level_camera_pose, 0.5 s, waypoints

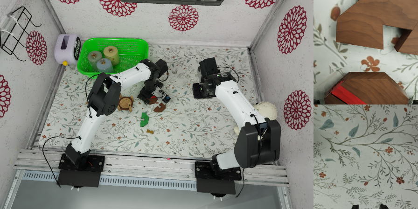R 201 761 471, -5 92 38, 100 1 10, 22. L -30 896 532, 0 100 0, -57 0 -82, 93. Camera 912, 0 88 48, 100 0 0
R550690368495592538600501510022 L493724383500600500443500418093

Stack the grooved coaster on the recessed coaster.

L492724383500600500442500418086
